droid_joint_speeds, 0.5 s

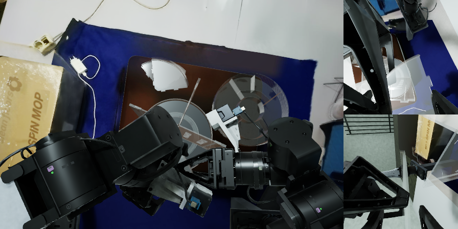R joints 27 56 40 -22 -62 59, 154 -66 352, -6 96 -28, -4 -28 -96, 51. L joints -58 94 95 -68 22 52, 143 -42 349, -12 -51 -85, -91 40 -11, 83. Camera 174 -38 835, 16 1 -99, 5 -100 0

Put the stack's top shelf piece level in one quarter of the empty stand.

[0.00, -0.01, -0.01, 0.00, 0.00, 0.00, 1.00, 0.00, 0.00, -0.01, 0.00, 0.00, 0.00, 0.23]
